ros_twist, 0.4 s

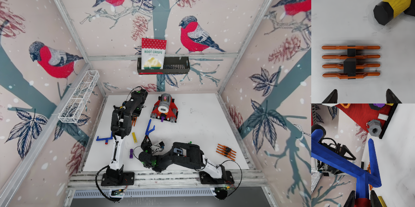R 244 129 86, 99 8 -8, -6 -20 -98, 18. L 457 235 90, 12 37 -92, 99 -15 7, 60. Camera -124 54 897, 64 1 -77, -1 -100 -2

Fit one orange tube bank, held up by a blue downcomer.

right_twist: {linear: {x: 0.000, y: 0.001, z: -0.001}, angular: {x: 0.00, y: -0.01, z: 0.00}}
right_gripper: {position: 0.004}
left_twist: {linear: {x: -0.001, y: 0.001, z: 0.000}, angular: {x: 0.01, y: 0.01, z: 0.01}}
left_gripper: {position: 0.060}
